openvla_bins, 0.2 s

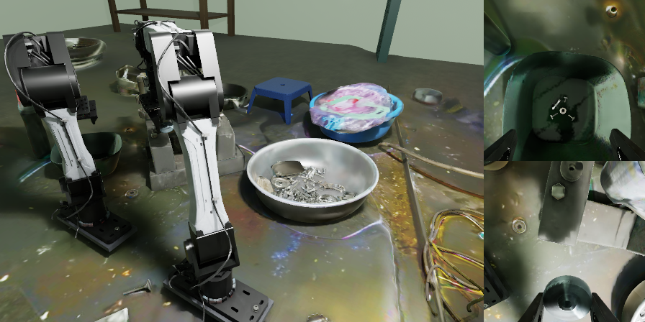R -203 -96 812, -10 69 72, 86 -30 41, 42. L -513 -119 948, -20 44 88, 93 -20 31, 88. Camera 565, 0 -86 -52

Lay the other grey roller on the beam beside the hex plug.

115 123 138 128 123 124 99 128 128 128 128 128 128 235
